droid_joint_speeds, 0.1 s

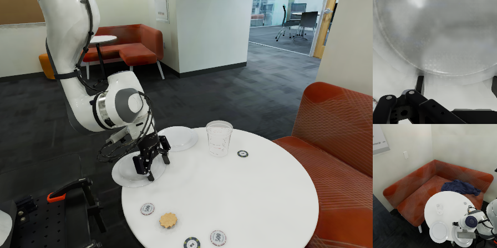R joints 48 43 -26 -139 -25 180 110, 429 122 5, 14 -24 -96, 85 53 -1, 88. Camera 279 -407 509, 38 77 -51, 88 -46 -5

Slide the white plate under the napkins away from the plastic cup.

[0.02, -0.15, -0.03, -0.06, -0.02, -0.08, -0.03, 0.00]
